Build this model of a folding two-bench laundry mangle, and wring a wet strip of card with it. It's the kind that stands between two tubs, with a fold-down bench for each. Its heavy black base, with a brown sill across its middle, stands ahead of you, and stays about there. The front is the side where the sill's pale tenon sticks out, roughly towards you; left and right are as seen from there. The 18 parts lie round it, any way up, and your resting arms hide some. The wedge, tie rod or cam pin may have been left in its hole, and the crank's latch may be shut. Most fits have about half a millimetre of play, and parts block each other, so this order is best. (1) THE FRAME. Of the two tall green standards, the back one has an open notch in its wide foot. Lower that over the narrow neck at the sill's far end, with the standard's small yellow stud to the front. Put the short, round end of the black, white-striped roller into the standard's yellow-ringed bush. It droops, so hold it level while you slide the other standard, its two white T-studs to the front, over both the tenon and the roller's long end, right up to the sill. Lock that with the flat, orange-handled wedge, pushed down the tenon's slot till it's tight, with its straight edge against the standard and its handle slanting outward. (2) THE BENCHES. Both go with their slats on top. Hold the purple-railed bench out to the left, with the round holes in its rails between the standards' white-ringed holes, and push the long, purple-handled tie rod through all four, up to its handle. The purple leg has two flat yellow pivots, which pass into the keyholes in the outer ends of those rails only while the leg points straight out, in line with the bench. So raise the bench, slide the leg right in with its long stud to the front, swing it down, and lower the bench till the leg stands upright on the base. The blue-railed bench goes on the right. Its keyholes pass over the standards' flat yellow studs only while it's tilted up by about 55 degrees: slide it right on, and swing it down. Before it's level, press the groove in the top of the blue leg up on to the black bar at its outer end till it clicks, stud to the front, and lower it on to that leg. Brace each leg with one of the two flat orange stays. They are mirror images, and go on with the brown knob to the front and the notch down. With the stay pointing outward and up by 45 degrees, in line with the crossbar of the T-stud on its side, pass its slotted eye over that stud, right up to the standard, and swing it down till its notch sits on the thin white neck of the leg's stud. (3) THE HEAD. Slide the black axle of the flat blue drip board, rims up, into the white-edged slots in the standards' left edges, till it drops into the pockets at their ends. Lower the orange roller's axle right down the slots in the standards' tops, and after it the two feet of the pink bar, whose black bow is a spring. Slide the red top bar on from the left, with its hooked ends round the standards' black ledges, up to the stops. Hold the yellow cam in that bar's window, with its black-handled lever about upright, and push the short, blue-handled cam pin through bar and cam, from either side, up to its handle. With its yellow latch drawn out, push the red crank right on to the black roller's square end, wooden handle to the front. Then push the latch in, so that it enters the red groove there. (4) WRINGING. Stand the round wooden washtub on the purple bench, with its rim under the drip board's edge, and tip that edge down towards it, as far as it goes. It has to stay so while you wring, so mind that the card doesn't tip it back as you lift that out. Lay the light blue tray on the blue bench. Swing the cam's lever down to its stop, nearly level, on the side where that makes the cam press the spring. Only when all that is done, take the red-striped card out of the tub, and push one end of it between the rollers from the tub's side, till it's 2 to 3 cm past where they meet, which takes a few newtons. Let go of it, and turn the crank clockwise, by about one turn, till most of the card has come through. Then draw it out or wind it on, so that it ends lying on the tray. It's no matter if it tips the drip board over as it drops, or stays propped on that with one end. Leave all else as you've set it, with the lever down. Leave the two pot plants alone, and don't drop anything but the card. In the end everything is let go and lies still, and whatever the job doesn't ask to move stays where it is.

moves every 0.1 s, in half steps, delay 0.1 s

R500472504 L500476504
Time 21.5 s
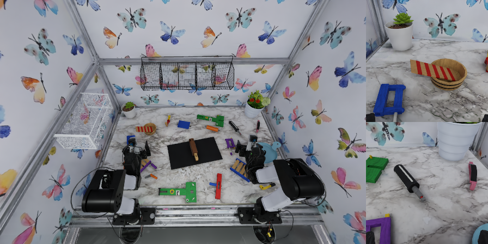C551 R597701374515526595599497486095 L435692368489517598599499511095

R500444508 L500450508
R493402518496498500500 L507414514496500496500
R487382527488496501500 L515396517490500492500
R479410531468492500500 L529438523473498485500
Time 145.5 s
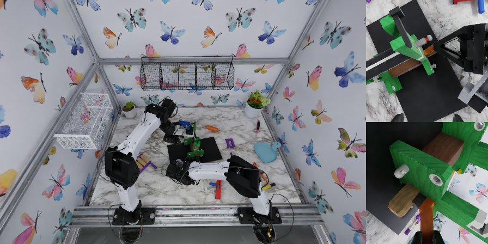C551 R522702351533550580488418556011 L500670356552585495474510404044

R507542484482500497490
R509550482480500497490
R509550482480500497490
R509548482480502497490
R506530490488502497490
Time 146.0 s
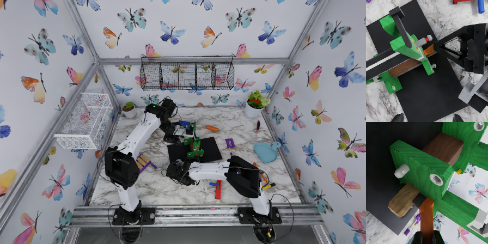C551 R522702351533549581487418555011 L500670356552585495474510404044

R502512498496502498490
R502512498
R502514498
R502514496
R500514496
R502514496
R502514496
R502514496
R502514496
R500508498498500500514
R500502500500500500514
R500502500500500498512
R502498502
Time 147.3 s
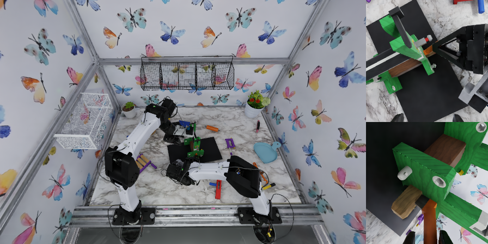C551 R521703351532550580489418556023 L500670356552585495474510404044

R501486488 L489506512500494492500
R499476476 L477514525503490484500
R492468466 L453530524499482480500
R486464459 L441532515499480478500
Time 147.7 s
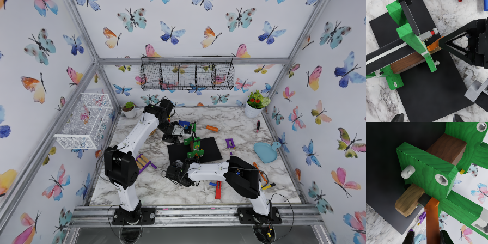C551 R521703349532550580489417555024 L496673359553584496479509403044

R484464461 L446520505501482478500
R495474478502500494500 L450512500505482474540
R508480492502502492500 L450516494505482474540
R512484501502502492500 L450520490505482474530
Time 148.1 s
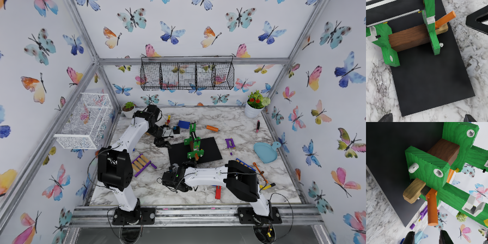C551 R517700343531550581489417555024 L484681361559581500493505400073

R510486504502500492500 L451522486505482474511
R506486504502500494500 L453522482507482474506
R504486504502500494500 L459518480507484476500
R504486504 L459520476509482474500
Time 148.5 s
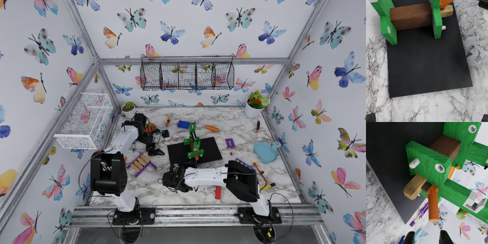C551 R518700343532550580489418556024 L473689358565575507508502400093

R502488504 L459524472509480474500
R502492504 L465520470509482476500
R500494504 L470520467511480476500
R498494504 L472522463513480475500
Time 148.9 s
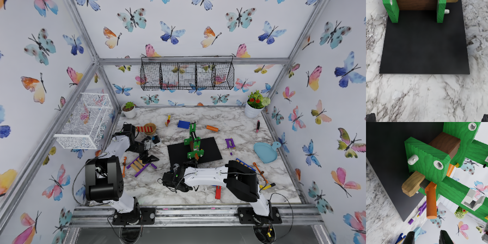C551 R519699343533550580487418556024 L464696354570570515522499402093

R498494504 L478518463513482477500
R498496502 L478520461511480478500
L480522459511478478500
L484518459509480480500
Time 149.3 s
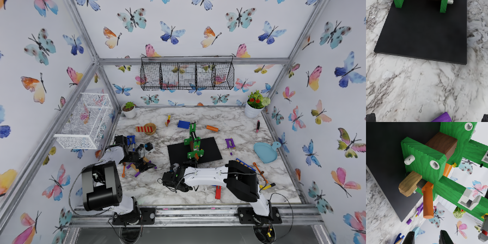C551 R518698343533549581487417555024 L458702347573563526535497406093

L476516465505474486500
L467512470502468490500
L453506480500462496500
L445500487498458500500
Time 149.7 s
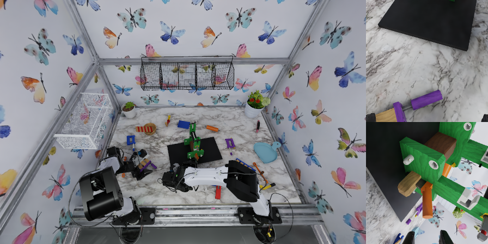C551 R518698343533548581487417555024 L451706341571560537551494414093

L434496497498462506500
L426502495495462514500
L450506492493476512500
L454504498495480514500
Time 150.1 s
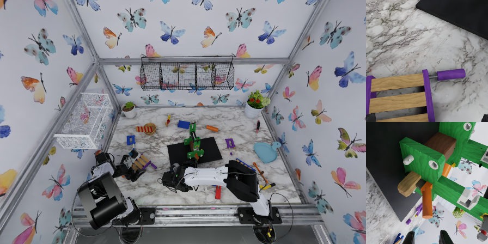C551 R518698343533548581487417555024 L440706341559563551568496427093

L454502502495484514500
L448500508497484516500
L451496510499486516500
L476506509500492510500
